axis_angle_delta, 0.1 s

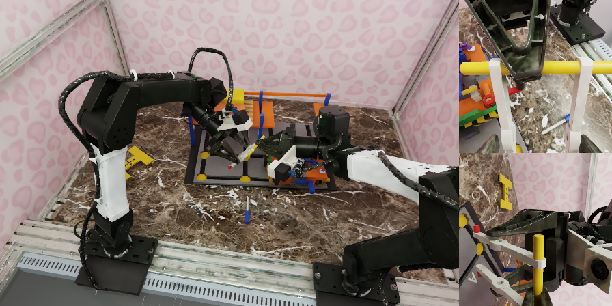R 240 -37 222, 13 97 -21, 13 19 97, 7. L 248 10 172, -36 -76 -54, -92 40 5, 65. Camera -278 -32 746, 67 10 -74, 15 -99 0

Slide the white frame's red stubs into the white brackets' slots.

right rotation: 0.96 0.14 0.24 0.1; gripper: 0.0
left position: 0.3 0.6 0.4; rotation: -0.01 0.89 0.45 0.7; gripper: 6.5
